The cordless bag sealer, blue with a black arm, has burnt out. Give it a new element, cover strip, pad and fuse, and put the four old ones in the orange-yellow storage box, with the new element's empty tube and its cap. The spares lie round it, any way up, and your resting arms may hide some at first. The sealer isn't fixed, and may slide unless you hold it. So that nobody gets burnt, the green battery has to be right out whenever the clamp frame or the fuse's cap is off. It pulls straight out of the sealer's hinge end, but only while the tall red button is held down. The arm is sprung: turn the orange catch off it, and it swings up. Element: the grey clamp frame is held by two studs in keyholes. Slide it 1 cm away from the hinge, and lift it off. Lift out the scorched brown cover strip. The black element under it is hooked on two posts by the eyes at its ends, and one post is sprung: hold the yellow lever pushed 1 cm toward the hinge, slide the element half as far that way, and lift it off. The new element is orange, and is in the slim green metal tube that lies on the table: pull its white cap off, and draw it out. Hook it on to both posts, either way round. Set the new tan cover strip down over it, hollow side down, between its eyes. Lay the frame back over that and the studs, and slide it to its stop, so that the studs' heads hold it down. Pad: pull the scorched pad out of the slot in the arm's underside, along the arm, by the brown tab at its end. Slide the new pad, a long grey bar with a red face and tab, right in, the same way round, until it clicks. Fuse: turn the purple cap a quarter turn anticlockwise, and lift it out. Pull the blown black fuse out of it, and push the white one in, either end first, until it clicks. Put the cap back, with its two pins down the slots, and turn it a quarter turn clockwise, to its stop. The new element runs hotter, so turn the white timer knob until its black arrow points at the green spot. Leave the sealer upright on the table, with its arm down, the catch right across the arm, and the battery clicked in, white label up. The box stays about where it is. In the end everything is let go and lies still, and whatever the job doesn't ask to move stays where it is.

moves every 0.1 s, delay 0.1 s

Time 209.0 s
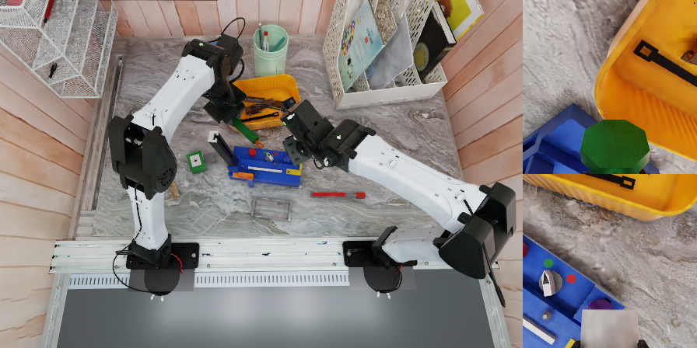C572 R525664333483588544591497542030 L478676351524597495566488574024

R479491548495509503490 L492479487497498496490
R474494548496509503490 L500483488498500496490
R471500551499509505490 L504484490499501496490
R469504554501509506490 L505484491500501496490
R468513556503508507490 L505484492501501496490
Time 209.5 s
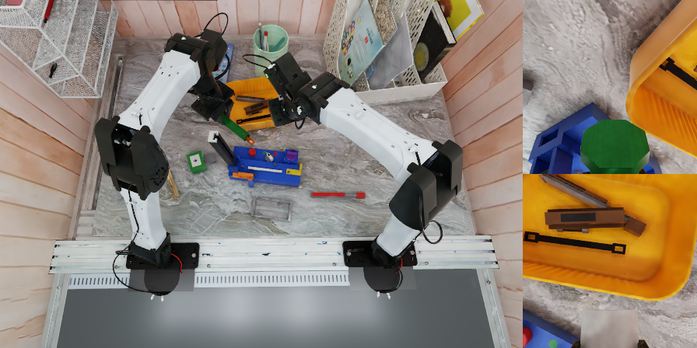C572 R513665357484589543595502531030 L475675349525597492564490576024

R464518558505506508490 L505485492501501496490
R466524551506505508490 L503486494501501497490
R469525547508504509490 L502489495
R481529530505503506490 L501495497
R489531518504502504490
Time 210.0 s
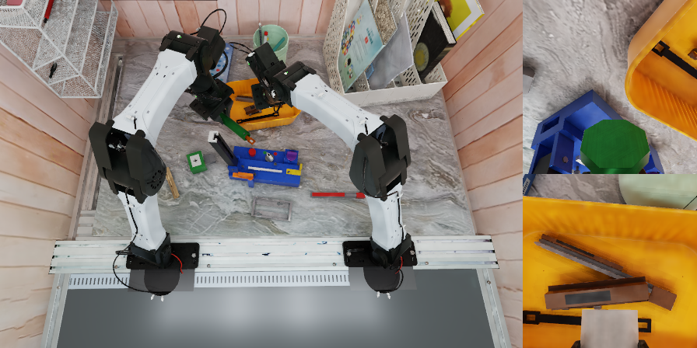C572 R504679371482587545596506526030 L476671348528596493564487576024

R495526509502501503490
R498525505
R498515505501500501515
R498508506502500501515
R498503506502500501511
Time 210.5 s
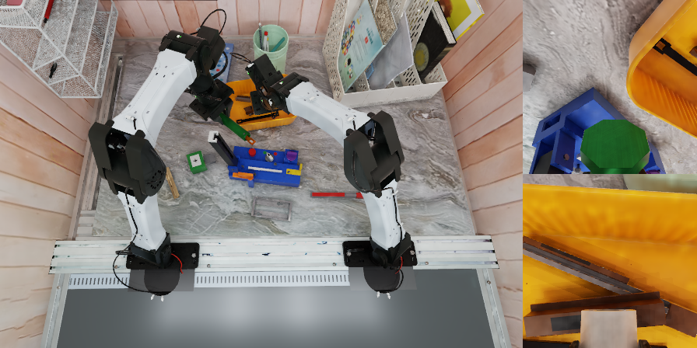C572 R503686372482587545596507526043 L476671347528596492564488576024

R498502505
R499503504
R500503504
R505502497498500498500
R509499491494500495500
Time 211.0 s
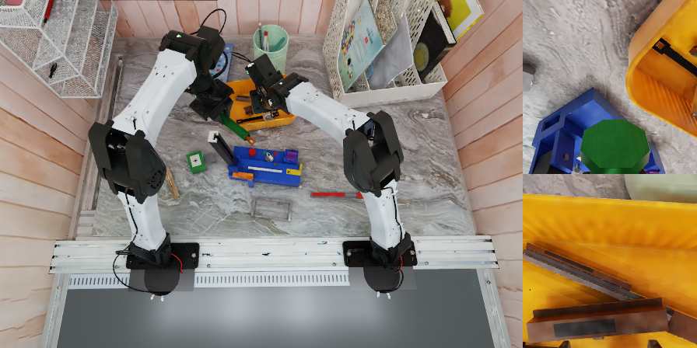C572 R503686373481586547596508526044 L476671348528596492564487576024

R506477493496500497500
R500454499500500500500
R497436499505498503500
R499432494507495504500
R513445472505492502500
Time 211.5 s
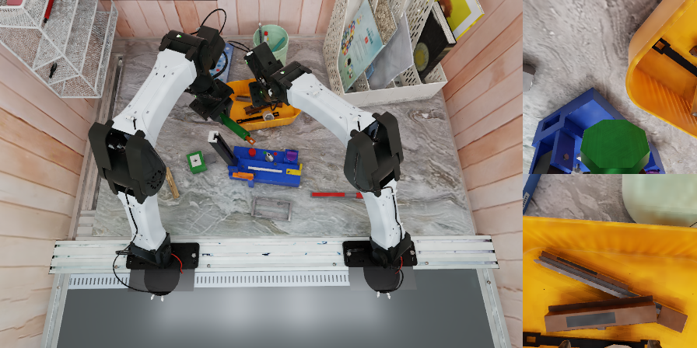C572 R503676373481587546596507526044 L476671348528596492564487576024

R523448457504489502500
R528451447506487502500
R524453450508485503500
R514455452514482504500
R506457453518480503500
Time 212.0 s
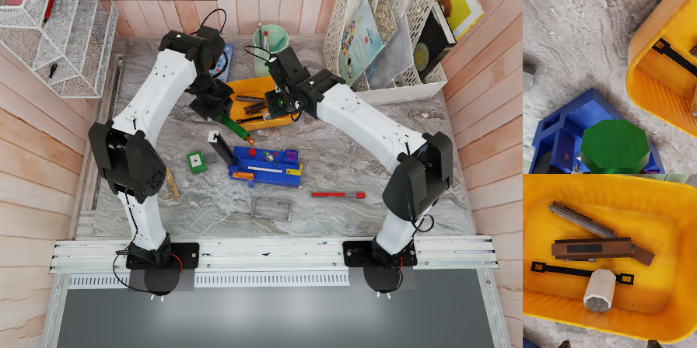C572 R515663352474585547592506540044 L476671348528596492564487576024

R495461444522476503500
R487461439525474502500
R477468437525473503500
R470474440523475504500
R464482460517482504500
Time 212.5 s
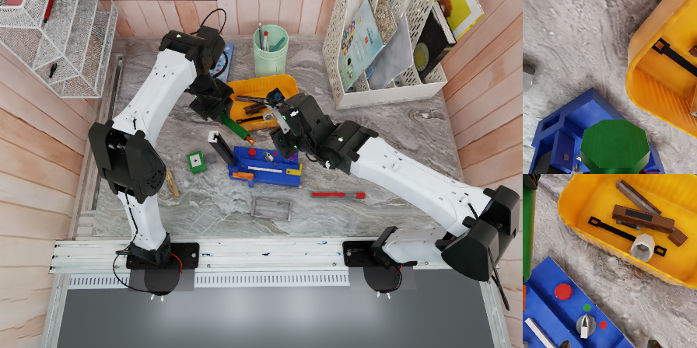C572 R510657327457574552574496567044 L476670348528596493564487576024

R461487478512489504500
R473486496508496504500
R485488503506499503500
R493484505505500504500
R495481505505500505500
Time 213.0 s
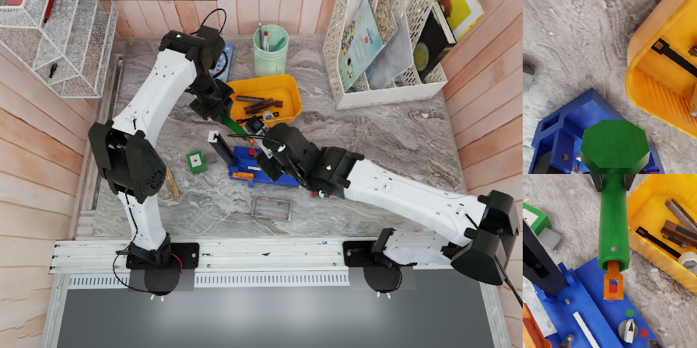C572 R501658321452571551567493574044 L476670348528596493564487576024

R496482504505500504500
R496483503504500503500
R497484503504500503500
R498487502503500503500
R499492500
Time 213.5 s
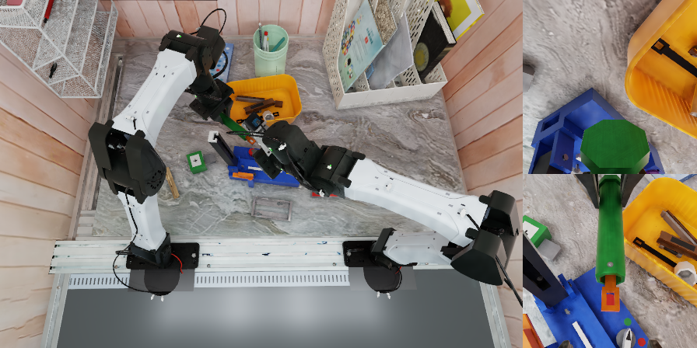C572 R500655322450568554568492573044 L476670348528596493564487576024

R500495498
R500496498
R500497498
hold
hold
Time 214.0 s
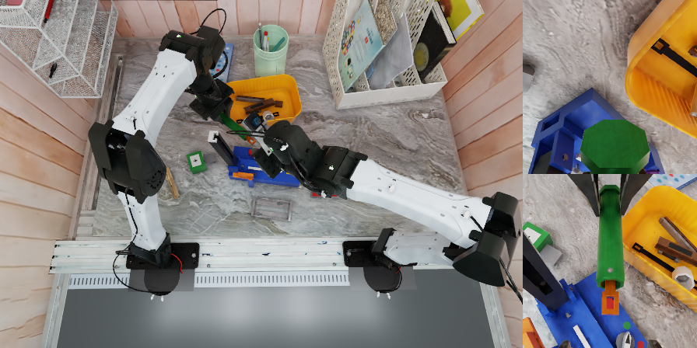C572 R500654322449567554568492573044 L476670348528596493564487576024

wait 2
R497506504
R494510509499500499500
R490515513498500498500
R488521515497500497500
R488522514497499497500
R490520512497499498500
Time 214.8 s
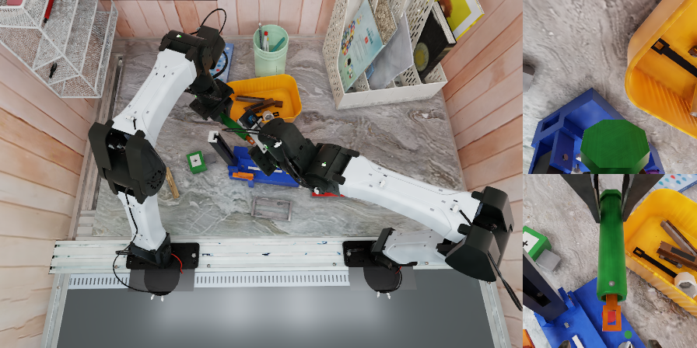C572 R497657325450568554567491573044 L476670348528596493564487576024

R491515510498499499494
R492513509498499499494
R494511506498499499487
R496510504498499499490
R497509503498499499494
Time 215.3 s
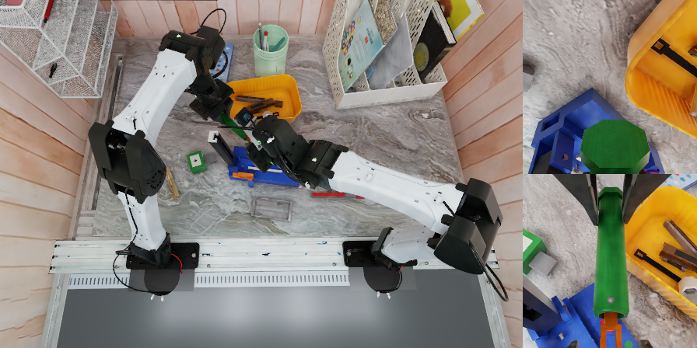C572 R495659327450568554567491573030 L476670348528596493564487576024

R497509503
R498510503
R498510503
R499509502498500499493
R499505501498500499493
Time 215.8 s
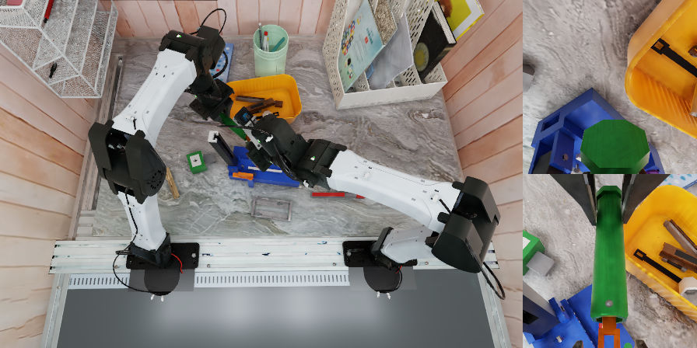C572 R495661327451569553567491574025 L476670348528596493564487576024

R499502500499500500486
R500500500500500500486
R501501500500500499489
R501502500500500499492
R501501500500500499494
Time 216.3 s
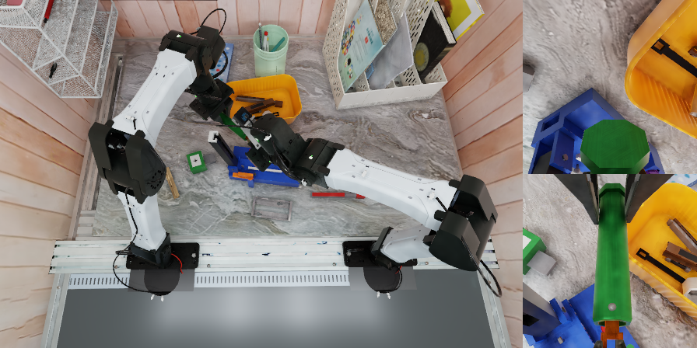C572 R495660327450569552567492574002 L476670348528596493564487576024

hold
hold
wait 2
R504500496 L497502502
R507499492 L495502505
R514498486 L491504508
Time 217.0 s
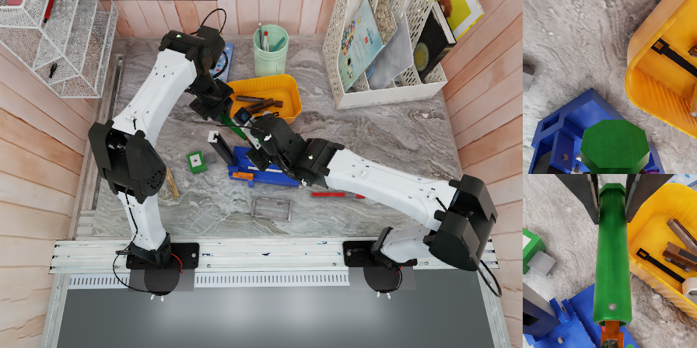C572 R495661327451569552567492574000 L476670348528596493564487576024

R521496481 L488505512
R527495477 L484507513
R526493476499500500500 L483507513
R518496482 L488506506
R517498483 L489506504
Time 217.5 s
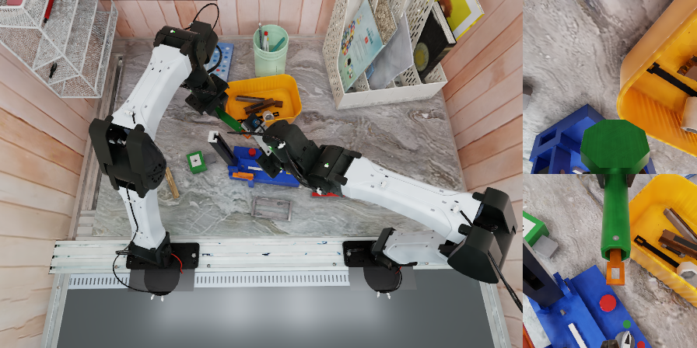C572 R502658322450569552566492575000 L472672354528596495564485576024

R516501484 L490505503
R518502482 L489505505
R515500486 L490505503
R513499488 L491505502
R512500490 L492505500
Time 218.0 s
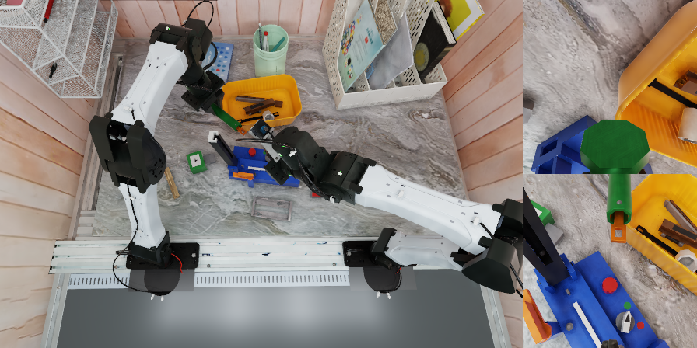C572 R505657318450570551565492575000 L470673356528596495564485575024

R512501489 L491505501
R513500489 L491505502
R513499489 L490505502
R512500490 L492505501
R510501492 L493504499
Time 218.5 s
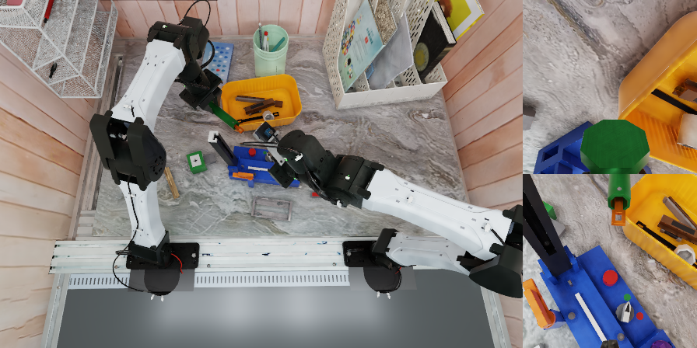C572 R507655316450570551565492575000 L468673358528596495564485575024

R508503494 L495503498
R507504495 L496503497
R506503495 L496504497
R506503495 L496504497
R505502496 L496504497
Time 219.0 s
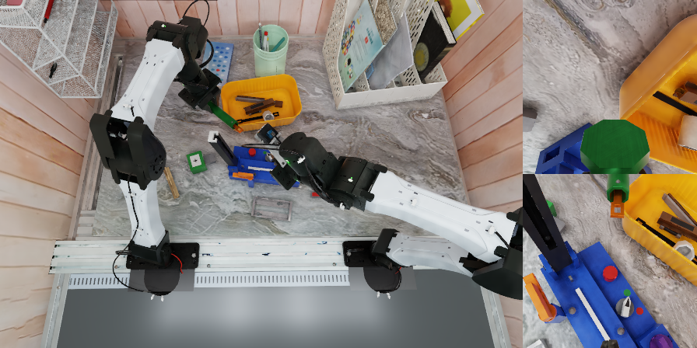C572 R509656314450570551566492575000 L467673358528596494565486575024

R504500499 L497503498
L499501498
hold
hold
hold
